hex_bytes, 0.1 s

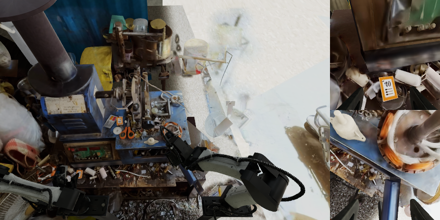R 64 890 376, -21 82 52, 83 -13 55, 67. L -497 1097 323, 12 50 86, 99 -4 -11, 62. Camera 933, 1 82 57, 100 -2 0

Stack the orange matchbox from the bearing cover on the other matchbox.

7E385B7F682581F7C14847D57FC80E8108078125B3
